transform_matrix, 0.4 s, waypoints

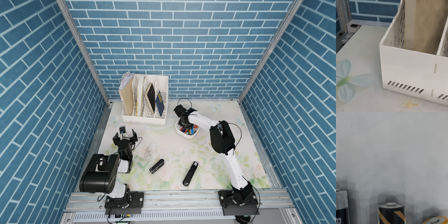R 474 -79 25, 37 -19 -91, -41 -91 2, 26. L 356 341 126, 95 27 -18, 27 -96 -3, 91. Camera -111 85 895, 64 -2 -77, -2 -100 1
right matrix: 0.832 -0.412 0.371 0.474 -0.365 -0.911 -0.193 -0.079 0.418 0.025 -0.908 0.025; gripper: 0.026
left matrix: 0.179 0.267 0.947 0.356 0.021 -0.963 0.267 0.341 0.984 -0.028 -0.178 0.126; gripper: 0.091

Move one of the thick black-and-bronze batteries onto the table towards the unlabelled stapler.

right matrix: 0.841 -0.404 0.360 0.471 -0.354 -0.914 -0.198 -0.081 0.409 0.039 -0.911 0.004; gripper: 0.027
